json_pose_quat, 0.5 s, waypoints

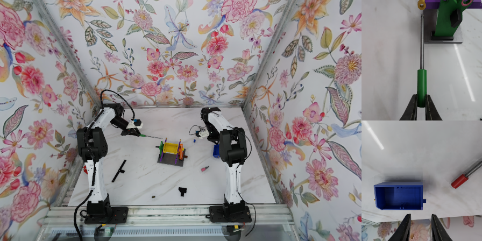R 388 -291 80, -10 -37 -92, 96 -27 1, 29. L 424 203 108, -10 -65 -76, -99 17 -1, 12. Camera -120 -61 901, 64 0 -77, -1 -100 0
{"right": {"position": [0.388, -0.291, 0.080], "rotation": [0.122, 0.782, 0.592, -0.154], "gripper": 0.029}, "left": {"position": [0.424, 0.203, 0.108], "rotation": [0.265, 0.604, -0.716, 0.228], "gripper": 0.012}}

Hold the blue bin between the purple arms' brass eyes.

{"right": {"position": [0.386, -0.298, 0.065], "rotation": [0.122, 0.779, 0.594, -0.160]}, "left": {"rotation": [0.265, 0.604, -0.716, 0.229], "gripper": 0.000}}
